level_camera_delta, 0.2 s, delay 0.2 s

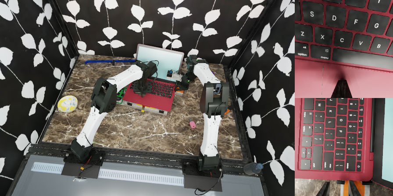R 193 830 610, -42 90 8, 26 4 97, 26. L -17 851 565, 0 100 0, 100 0 -10, 0. Camera 909, 1 84 54, 100 -2 0

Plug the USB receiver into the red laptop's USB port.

R513503499500500490501 L498505499499500502500
